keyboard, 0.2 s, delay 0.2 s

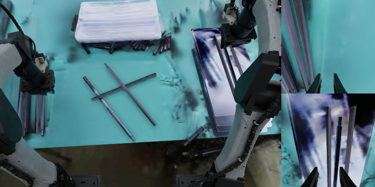R 319 565 463, 3 99 15, 99 -5 10, 37. L -327 652 316, 2 100 1, 98 -2 21, 23. Camera 709, 1 90 43, 100 -1 0

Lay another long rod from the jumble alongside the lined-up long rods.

L> d54 r3 w5 i1 q5 z10
